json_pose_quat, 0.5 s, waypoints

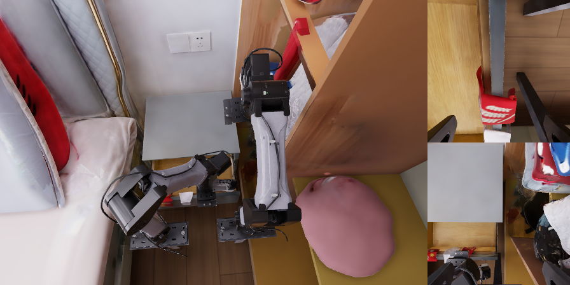R 280 -164 334, 45 1 -89, 1 -100 -1, 92. L 138 -22 13, -4 1 -100, -100 -2 4, 91. Camera -111 -44 903, 47 -2 -88, -8 -100 -2
{"right": {"position": [0.280, -0.164, 0.334], "rotation": [0.004, -0.973, -0.005, -0.233], "gripper": 0.092}, "left": {"position": [0.138, -0.022, 0.013], "rotation": [0.012, 0.713, -0.701, -0.018], "gripper": 0.091}}

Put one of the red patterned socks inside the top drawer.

{"left": {"position": [0.150, -0.009, 0.012], "rotation": [0.000, 0.704, -0.711, -0.008], "gripper": 0.092}}
